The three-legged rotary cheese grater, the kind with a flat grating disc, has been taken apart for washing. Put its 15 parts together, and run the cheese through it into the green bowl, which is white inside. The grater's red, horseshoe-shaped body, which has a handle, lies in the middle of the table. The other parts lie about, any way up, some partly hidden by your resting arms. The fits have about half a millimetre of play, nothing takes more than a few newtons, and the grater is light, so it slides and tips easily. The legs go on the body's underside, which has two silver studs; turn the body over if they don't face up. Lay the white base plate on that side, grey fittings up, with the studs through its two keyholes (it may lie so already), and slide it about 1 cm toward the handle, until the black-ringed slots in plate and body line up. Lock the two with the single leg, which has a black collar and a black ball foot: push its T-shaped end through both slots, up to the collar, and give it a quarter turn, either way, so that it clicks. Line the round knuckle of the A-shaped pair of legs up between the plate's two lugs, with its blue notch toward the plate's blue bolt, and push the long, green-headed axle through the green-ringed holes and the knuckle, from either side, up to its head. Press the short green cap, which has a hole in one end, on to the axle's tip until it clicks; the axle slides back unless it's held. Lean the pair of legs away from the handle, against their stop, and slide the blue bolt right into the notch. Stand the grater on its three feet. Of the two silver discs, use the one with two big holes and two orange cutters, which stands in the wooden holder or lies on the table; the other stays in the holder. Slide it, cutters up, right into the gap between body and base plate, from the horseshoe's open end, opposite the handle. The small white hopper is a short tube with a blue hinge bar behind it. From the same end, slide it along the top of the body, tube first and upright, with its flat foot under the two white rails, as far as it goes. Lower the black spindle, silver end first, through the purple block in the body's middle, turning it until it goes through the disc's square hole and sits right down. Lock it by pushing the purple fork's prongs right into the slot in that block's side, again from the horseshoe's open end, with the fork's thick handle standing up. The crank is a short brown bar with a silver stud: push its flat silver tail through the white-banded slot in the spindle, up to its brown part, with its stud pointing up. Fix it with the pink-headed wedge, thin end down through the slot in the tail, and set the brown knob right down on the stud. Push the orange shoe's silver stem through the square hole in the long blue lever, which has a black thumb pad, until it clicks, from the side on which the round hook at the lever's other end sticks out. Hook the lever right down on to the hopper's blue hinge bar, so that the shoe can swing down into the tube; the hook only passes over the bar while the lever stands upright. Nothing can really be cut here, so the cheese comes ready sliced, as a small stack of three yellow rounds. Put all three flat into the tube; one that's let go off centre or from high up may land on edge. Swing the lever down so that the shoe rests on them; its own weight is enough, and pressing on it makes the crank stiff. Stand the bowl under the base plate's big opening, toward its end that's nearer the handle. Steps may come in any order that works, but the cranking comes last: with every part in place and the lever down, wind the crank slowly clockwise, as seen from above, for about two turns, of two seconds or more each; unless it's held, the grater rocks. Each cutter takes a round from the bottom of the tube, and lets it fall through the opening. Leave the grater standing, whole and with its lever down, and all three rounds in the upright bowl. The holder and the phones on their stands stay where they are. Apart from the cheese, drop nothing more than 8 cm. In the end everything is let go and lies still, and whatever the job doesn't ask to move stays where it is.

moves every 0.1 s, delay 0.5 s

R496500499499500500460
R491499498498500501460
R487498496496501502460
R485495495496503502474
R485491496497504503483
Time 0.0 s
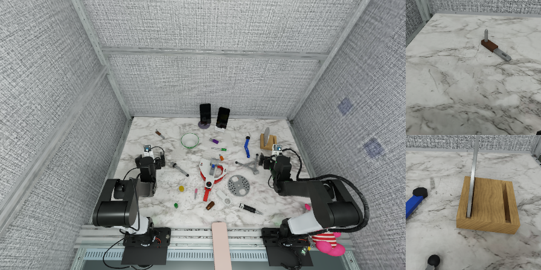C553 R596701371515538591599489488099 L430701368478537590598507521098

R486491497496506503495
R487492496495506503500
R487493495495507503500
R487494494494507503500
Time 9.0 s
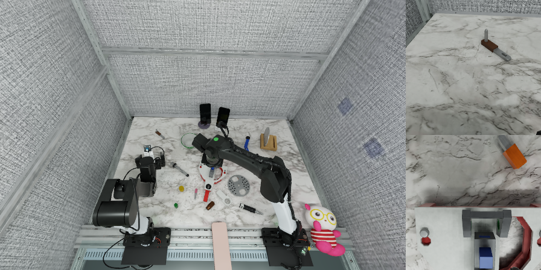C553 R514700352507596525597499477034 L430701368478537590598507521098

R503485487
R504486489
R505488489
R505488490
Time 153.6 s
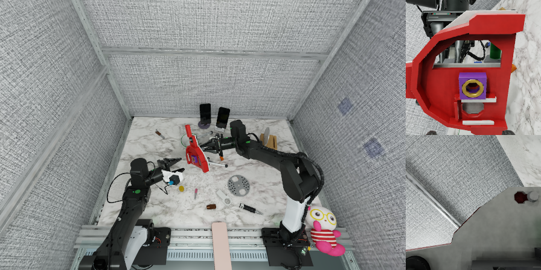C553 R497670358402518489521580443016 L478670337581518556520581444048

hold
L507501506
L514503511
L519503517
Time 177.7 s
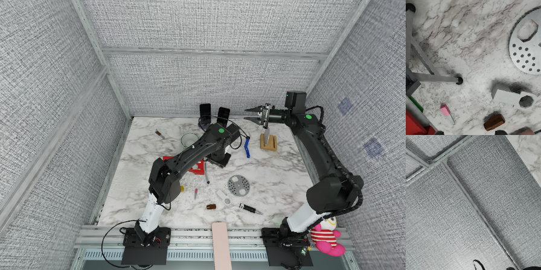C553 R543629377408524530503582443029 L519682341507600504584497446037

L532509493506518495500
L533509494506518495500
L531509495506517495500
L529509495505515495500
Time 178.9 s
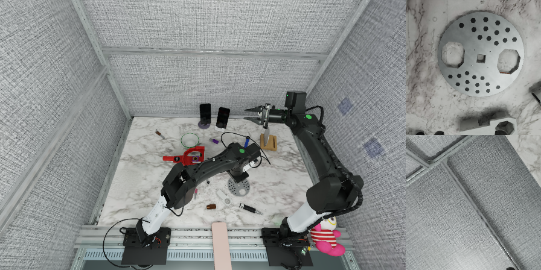C553 R543630377408524530503582443029 L542696332514599506551498414037

L512497502503504496500
L510495503503503496500
L508493504503502496500
L507492504503501497500
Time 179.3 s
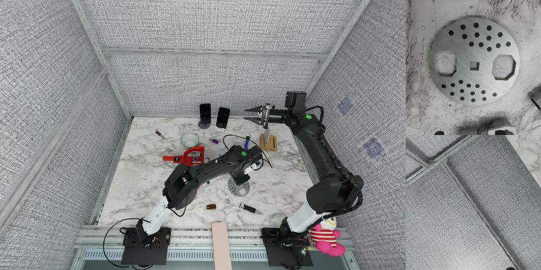C553 R543630377408524530503582443029 L544699331515599506546498411037

L506493504503501497500
L506492504503500497500
L506493503503500497500
L505493502502500498500
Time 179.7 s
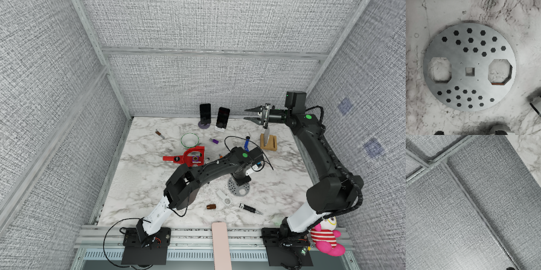C553 R543630377408524530503582443029 L545700331516599506543498410037

L504493501
L503493502
L502495502
L500497501
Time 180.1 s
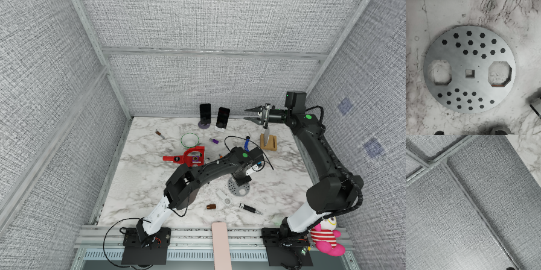C553 R543630377408524530503582443029 L546700331517598507543499410037

L498499501
L498500501
hold
hold
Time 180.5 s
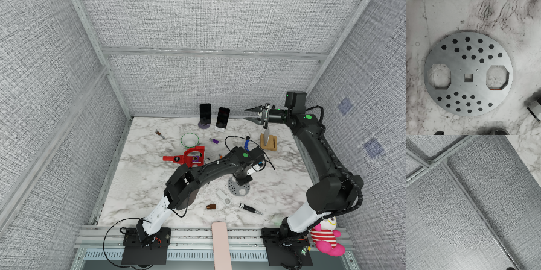C553 R543630377408524530503582443029 L548698331519598508543499410037

hold
hold
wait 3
L501505501500500500536
L502510502501500499536
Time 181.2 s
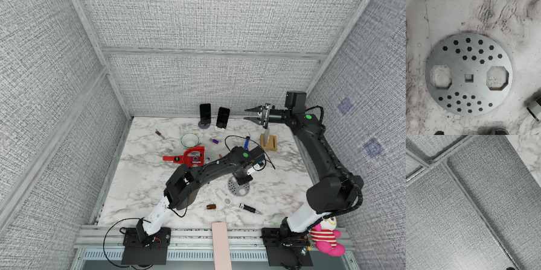C553 R543630377408524530503582443029 L547698331519598508543499410037

L503517502501501499520
L503525503
L504528502
L506529503
L506530503
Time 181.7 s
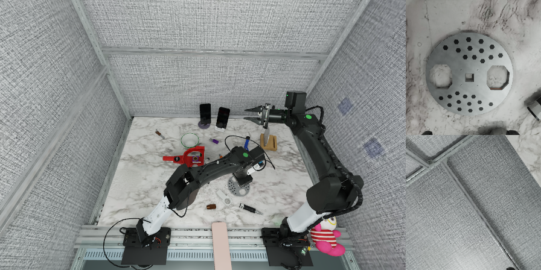C553 R543630377408524530503582443029 L547698331519598508543499410072

L506531503
L505531503
L505530503
L504527502
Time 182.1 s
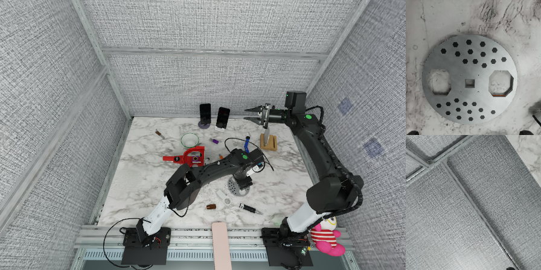C553 R543630377408524530503582443029 L548704332519598508543499410073

L503524501
L503521501
L502519501
L501519500
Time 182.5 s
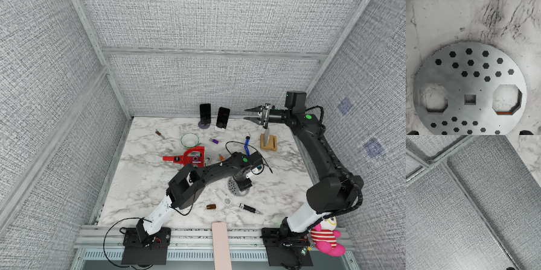C553 R543630377408524530503582443029 L549711333519598508543499410073

L500519500
L499519499
L499517500
L498515499
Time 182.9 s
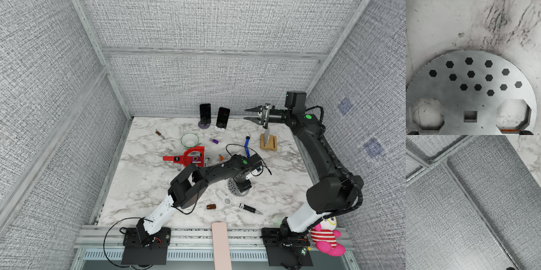C553 R543630377408524530503582443029 L551715333520598509543500410073

L498512499
L498511499
L498510498
L497510498
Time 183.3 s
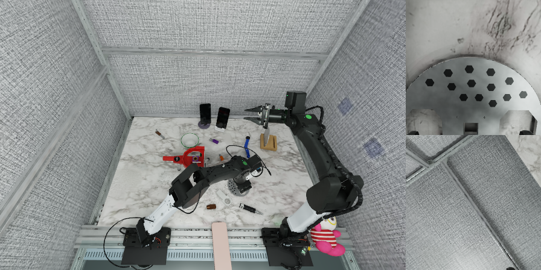C553 R543630377408524530503582443029 L551718334520598509543500410073

L497509499
L498506499
L500503500
hold
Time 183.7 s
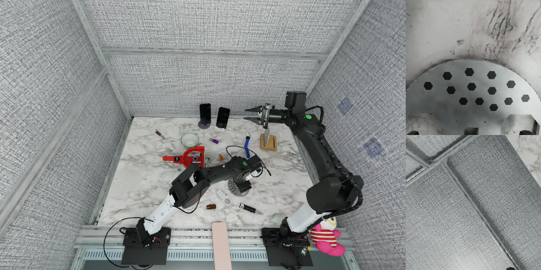C553 R543630377408524530503582443029 L551719334520598509543500410073

hold
hold
hold
L500499499500501500460
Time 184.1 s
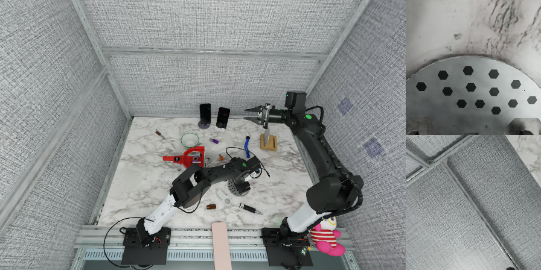C553 R543630377408524530503582443029 L550721333519598508542500409073

L500499500500501500460
L500499500500501500460
L500499500500500500460
L500499499500500500460
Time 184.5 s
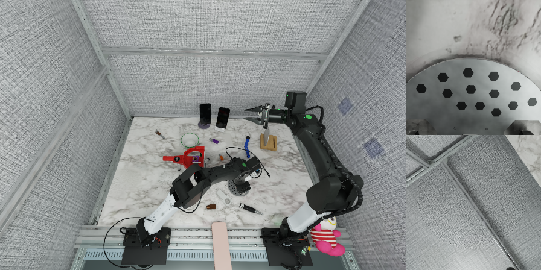C553 R543630377408524530503582443029 L551721334519598509542500409073

L500499500500500500460
hold
hold
hold
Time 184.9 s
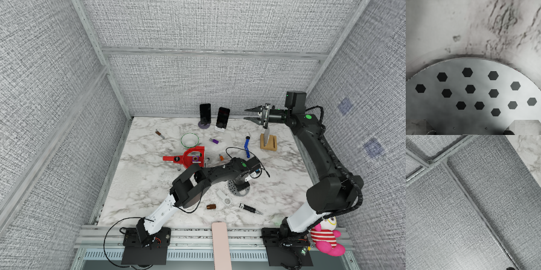C553 R543630377408524530503582443029 L551721334519598509541500409047

hold
R500500500500500500494 L500493499
R500500500500500500494 L500486499
L499475500
L499464501
L502455510501496493490
L503450518502492487490
L501451523502489482490
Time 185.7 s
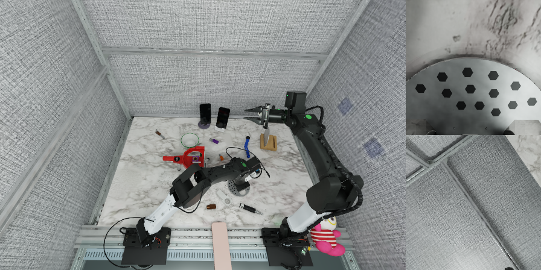C553 R543630377408524530503582443024 L551721333519598508541500409047

L501451527502487478490
L504452529503486475490
L508453528504486473490
L509453527504487472490
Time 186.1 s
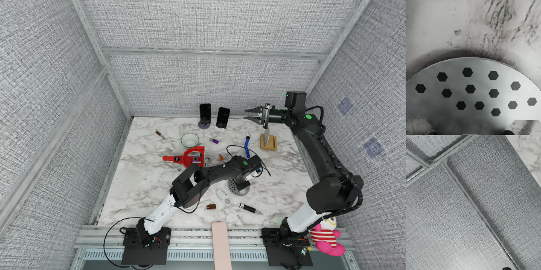C553 R543630377408524530503582443024 L550717334518598508542499409047

L509450527504488471490
L508447527505489471490
L508446527506489471490
R497500494505501497500 L507446524507490471490
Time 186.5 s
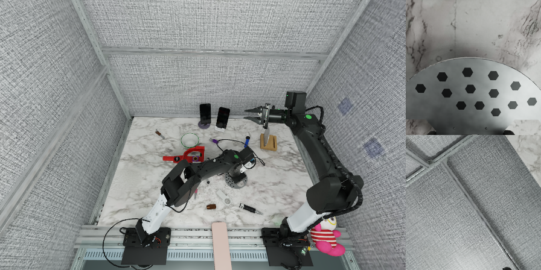C553 R543630377408524530503582443024 L545710341530595513553495415047

R494501489509502494500 L506446523507491472490
R492501483515504489500 L505445522507492472490
R490493477522505486500 L504443522508493473490
R491490475527506484500 L502443520508493473490
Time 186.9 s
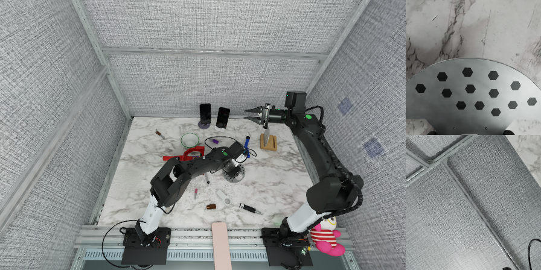C553 R543630377408524530503582443024 L541704348543588519561486422047

R493493477529507483500 L501442518509494473490
R495499481528508483500 L501442517509495474490
R496503485528509483500 L500442517509495474490
R496504486528510483500 L499442516510496474490
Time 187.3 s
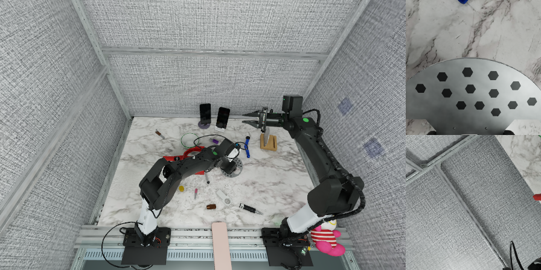C553 R541635373410529532508585448024 L538699352554580526566479428047

R497502487529510483500 L497442514510496475490
R497500487530510483500 L496441512511496475490
R499499489530510484500 L496440511511497475490
R499499490529511485500 L495440510512497475490
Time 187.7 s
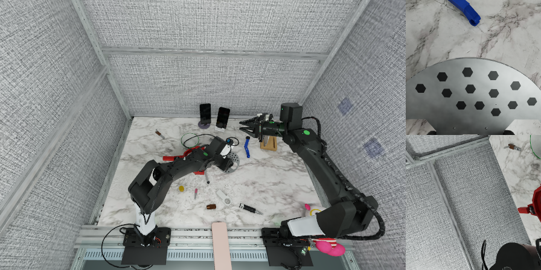C553 R537637363415533542521592468024 L534693355563571532568471432047

R500498492529511486500 L494440509512498476490
R501496494527511487500 L493440508513498476490
R503493496526511489500 L492440506514498476490
R504491497524510490500 L490440504514499476490
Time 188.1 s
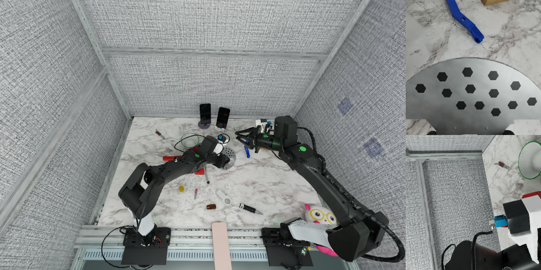C553 R533643355422536551535593488024 L528688357569562539568465435047

R504491497523510492500 L489440503514499477490
R504491497522510493500 L488438502515499477490
R504491497521509493500 L487438500516500477490
R504489498520509494500 L486439498516500477490
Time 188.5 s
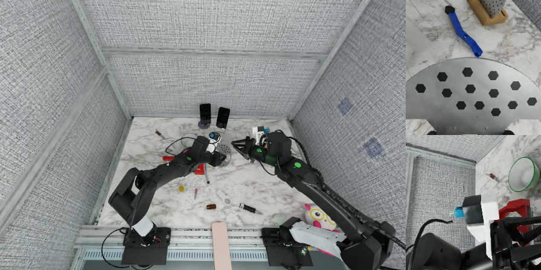C553 R531649349429535561548588506024 L523683358574551544566459437047

R504488498519509495500 L485440497516500477490
R504488497519509496500 L492445497515501481490
R504489497518509496500 L499450498514502485490
R505489497517509496500 L504454499513503488490
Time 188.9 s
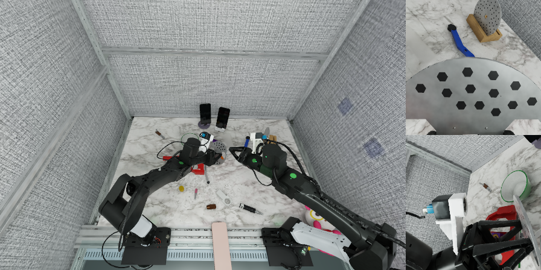C553 R529654345434532568557580518024 L517678358577540550564455438047

R505488498517509497500 L503459499511503489490
R505489498517508498500 L503461499511502490490
R505489498516508498500 L502462499511502490490
R505489497516508498500 L502465500510501491490
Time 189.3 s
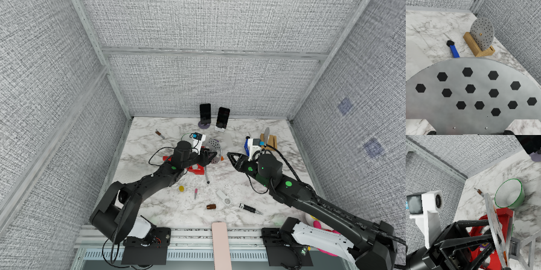C553 R528657341438528574564572527024 L512673357579530554561452437047

R504488497516508499500 L501474501508501493490
R504489497515508499500 L501485502505501496490
R504490497514508499500 L500493502503500498490
R504491498513508499500 L501498501
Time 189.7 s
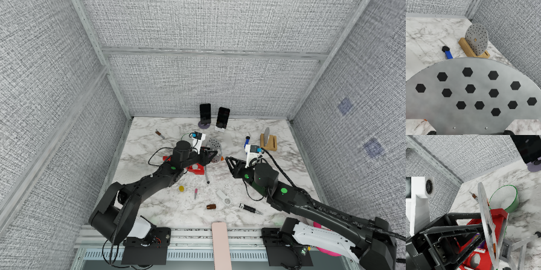C553 R527661339442524578570563533024 L513669357581525553558451435047

R504493498513508499500 L501500501
R504494498512508499500
R504494498512508499500 L500503500
R504493498511507500500 L500503500
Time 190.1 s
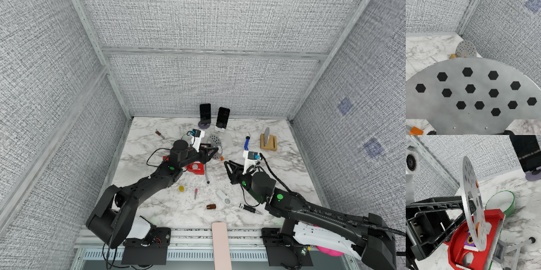C553 R525663336444518581574555539024 L513663357583517554555453431047

R505494498511507500500 L500503500
R505494498511507501500 L500503500
R504494498510507501500 L500503500
R504491500508506503500 L500503500
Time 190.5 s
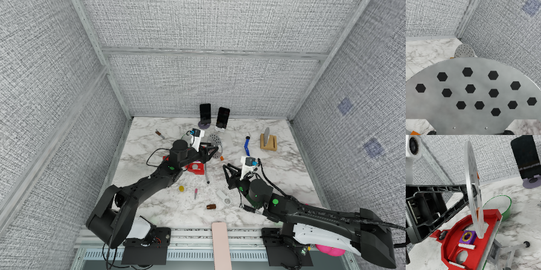C553 R524666333446513583577547543024 L513662357583515554554453430047

R505489500507506503500 L500503500
R505490500507506503500 L500503500
R504493499506505503500 L500503500
R504496499506505502500 L500503500
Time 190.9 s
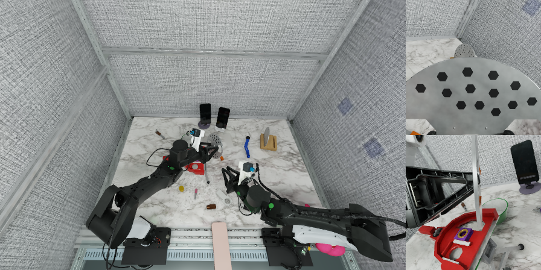C553 R524670331448509585580539545024 L513662357583515554554453430047

R505495498506505502500 L500502500
R504494498506505502500 L500502500
R505492500505505503500 L500502501
R505490502503505504500 L500502501
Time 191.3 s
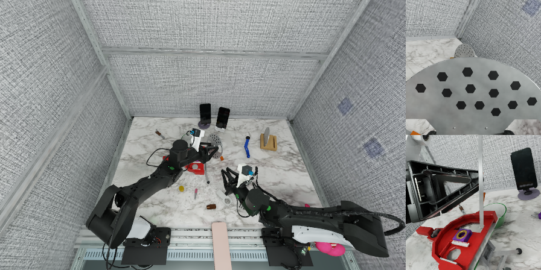C553 R523670330449506586582535546024 L513662357583515554554453430047

R506489502502504505500 L500502501
R505491501502504504500 L500502500
R505491501501503504500 L500502500
R505492501501503504500
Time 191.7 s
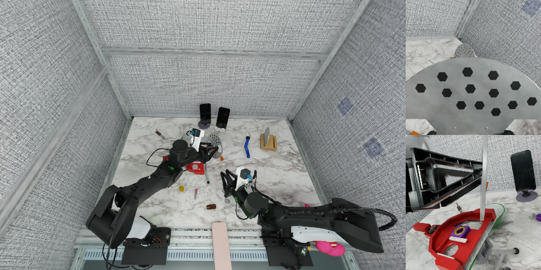C553 R523672329450503587583531546024 L513662357583515554554453430047

R504493501501503504500
R503494501501502503500
R502496500
R501498500
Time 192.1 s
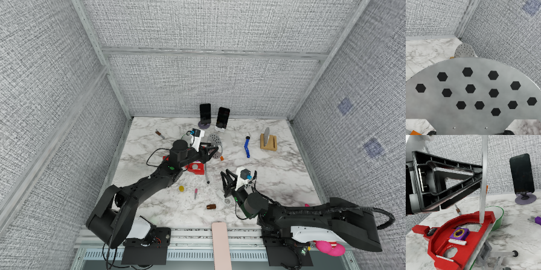C553 R523671330451502587583532546024 L513662357583516554554453430047

hold
hold
hold
hold
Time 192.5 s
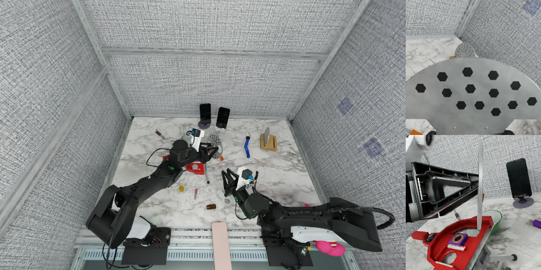C553 R524670330454500589583533544024 L513662357583516554554453431047

R496501509
R493501517499500501500
R487500525
R483496527
R482492523501498503500
R484492518501497503500
R486493516501497503500
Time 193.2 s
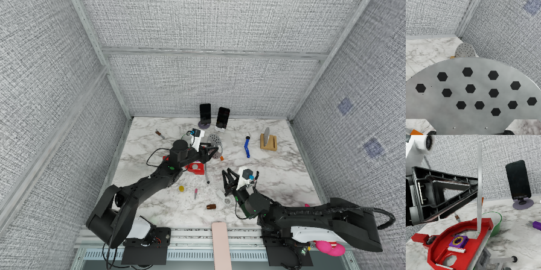C553 R525670331455500589584533543024 L513662357583516554555453431047

R488493515501497503500
R490494511501498503500
R491494509501498502500
R491494509
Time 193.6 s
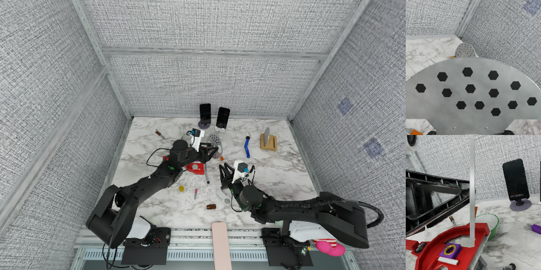C553 R521671338455501590585533542024 L513662357583516554555453431047

R491494512
R491495513
R492496511
R493495508
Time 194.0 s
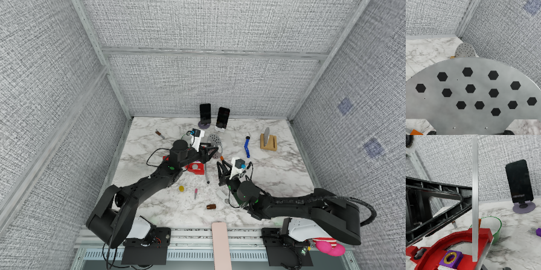C553 R519671341455501589584533543024 L513662357583516554555453431047

R494495506
R495495505
R495496505
R495495505
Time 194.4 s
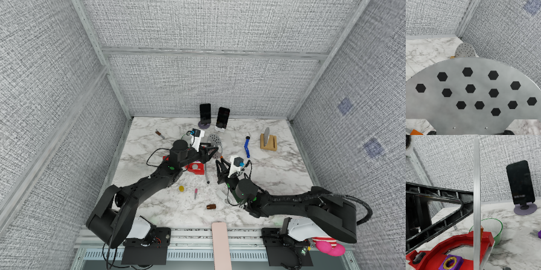C553 R518670344455501589584533542024 L513662357583516554555453431047

R496495505
R497496504
R498498502
hold
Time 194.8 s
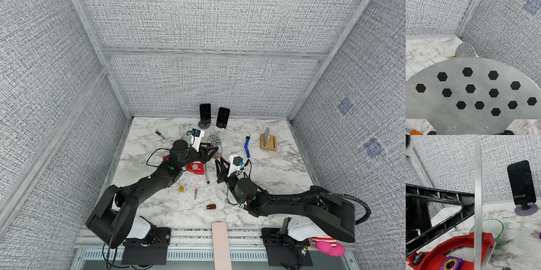C553 R517670344455500589584533543024 L513663357583516554555453431047

hold
hold
hold
hold
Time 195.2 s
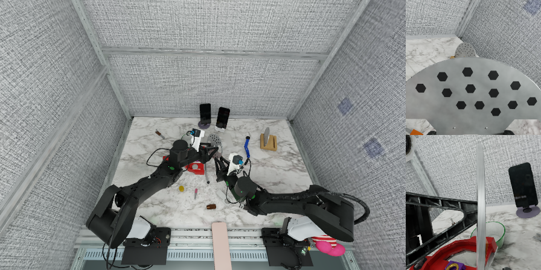C553 R517669345454499589583534543024 L513663357583516554555453431047

R500500500500500500477
R500500500500500500477
R500500500500500500493
hold
hold
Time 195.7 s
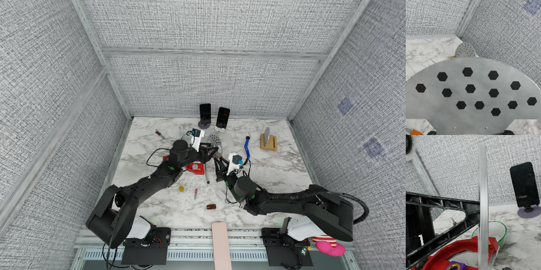C553 R516669345454499589583534544024 L513663357583516554555453431047

hold
hold
hold
hold
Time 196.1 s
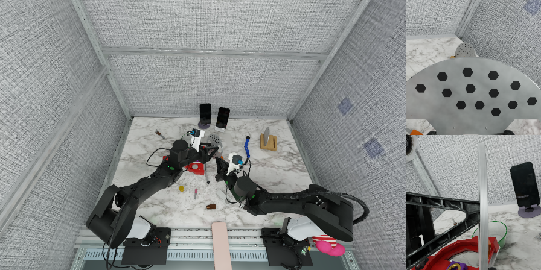C553 R516669345454499589583535544004 L513663357583516554555453431047

hold
L500500500500500500514
L500500501500500500514
L500500501500500500513
hold
L495497499
L491493497
L486490496
L481486493
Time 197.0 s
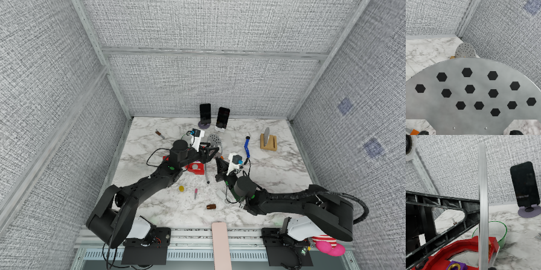C553 R516669345454500589583535544004 L513663357583516554555453431059

L478484491
L478486489
L485494490498502503500
L492501491497503503500
L498505493497503503500
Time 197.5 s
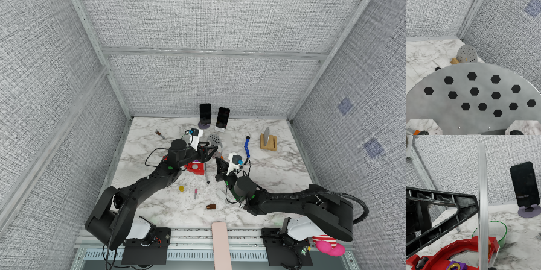C553 R516669345454500589583535544004 L510660357582515556555453431059

L498504495498502503500
L498501496
L498500497
L498498498
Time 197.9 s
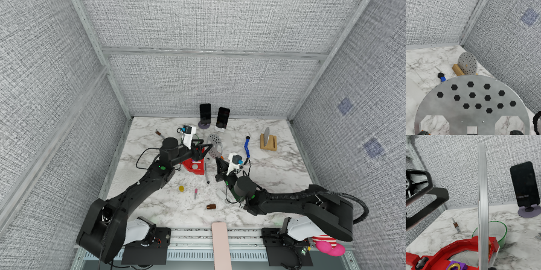C553 R516669345454500589583535544004 L505655356582514556555453431059

L499496499
L500495499
L500495500
L501495500
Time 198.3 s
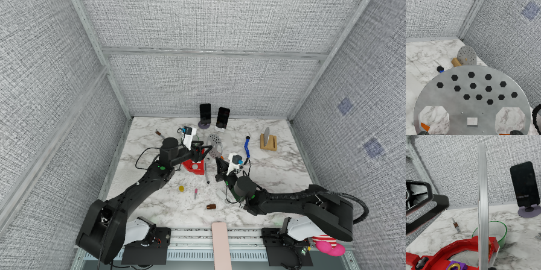C553 R516669345454500589583535544004 L505657355582517554555452432059

L501496501
L501497501
L501498501
hold
